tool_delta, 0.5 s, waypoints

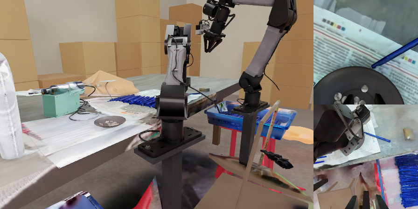R 258 7 1045, -26 91 31, 76 0 65, 24. L 134 244 1118, 7 88 47, 99 0 -15, 28. Camera 267, 0 27 96, 100 2 0

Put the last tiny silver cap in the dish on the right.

R500500500500501500501 L523490434500501500499
